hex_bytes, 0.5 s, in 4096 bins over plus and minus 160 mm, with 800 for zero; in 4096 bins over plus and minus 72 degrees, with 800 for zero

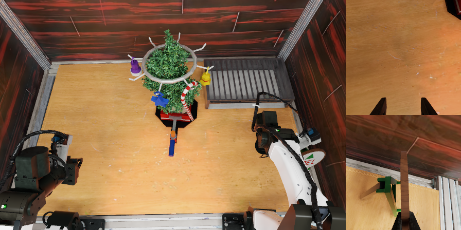R 405 762 230, 79 61 -1, 20 -27 -94, 8. L -324 716 209, 10 76 64, 99 0 -16, 36. Camera 924, -1 89 46, 100 2 0

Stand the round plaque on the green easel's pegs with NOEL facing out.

7FE808801801803805FFF8008008008008008009AE
